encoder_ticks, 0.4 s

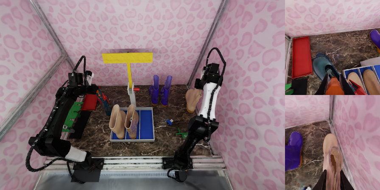R joints -23 109 129 -71 0 -7, 436 -490 306, 57 -23 -79, -30 -95 6, 24. L joints -3 88 98 -51 7 2, 422 258 321, 73 -17 -66, -18 -98 6, 20. Camera -112 -82 889, 63 1 -78, -1 -100 -2
1792,3293,3516,1243,2047,1969,24,2015,3045,3158,1468,2132,2072,20

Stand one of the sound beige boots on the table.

1771,3335,3560,1274,1973,1934,0,2015,3047,3158,1468,2132,2072,0
